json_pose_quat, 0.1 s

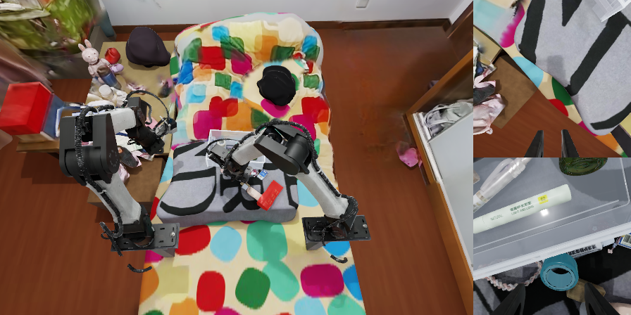R 269 -6 43, 25 -10 -96, -42 -91 -2, 55. L 326 300 174, 11 -16 -98, -77 -64 1, 17. Camera -174 21 996, 48 -2 -88, -4 -100 0
{"right": {"position": [0.269, -0.006, 0.043], "rotation": [0.022, 0.967, -0.215, 0.132], "gripper": 0.055}, "left": {"position": [0.326, 0.300, 0.174], "rotation": [0.047, 0.901, -0.422, 0.086], "gripper": 0.017}}

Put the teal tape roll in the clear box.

{"right": {"position": [0.274, -0.011, 0.045], "rotation": [0.038, 0.963, -0.222, 0.148], "gripper": 0.056}, "left": {"position": [0.325, 0.300, 0.174], "rotation": [0.047, 0.901, -0.422, 0.085], "gripper": 0.016}}
